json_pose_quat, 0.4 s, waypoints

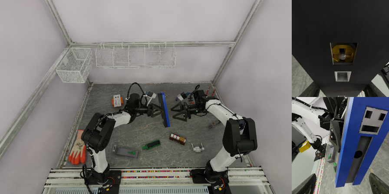R 305 -110 204, -6 97 -23, 87 -7 -49, 89. L 336 -38 191, 0 -99 -11, -75 -8 65, 68. Camera -118 54 881, 63 0 -78, -1 -100 -1
{"right": {"position": [0.305, -0.110, 0.204], "rotation": [0.547, -0.668, -0.409, -0.294], "gripper": 0.089}, "left": {"position": [0.336, -0.038, 0.191], "rotation": [0.606, 0.679, -0.308, 0.277], "gripper": 0.068}}

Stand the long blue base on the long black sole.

{"right": {"position": [0.306, -0.110, 0.203], "rotation": [0.545, -0.670, -0.410, -0.293], "gripper": 0.090}, "left": {"position": [0.329, -0.047, 0.219], "rotation": [0.619, 0.625, -0.357, 0.314], "gripper": 0.028}}
